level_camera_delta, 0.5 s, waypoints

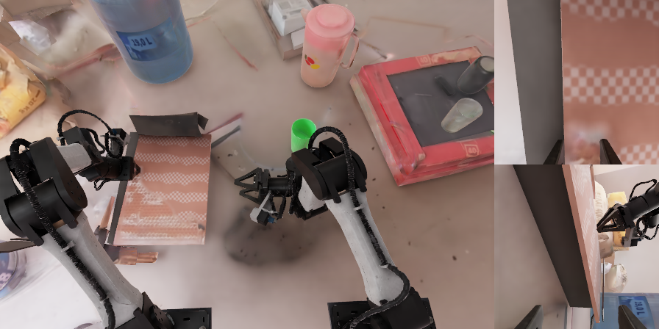R -57 824 291, -98 17 6, -16 -97 19, 61. L -390 820 353, 19 93 33, 98 -17 -7, 29. Camera 911, -4 91 41, 100 5 0

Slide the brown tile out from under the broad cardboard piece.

R500500500500500500499 L543503478494502490499
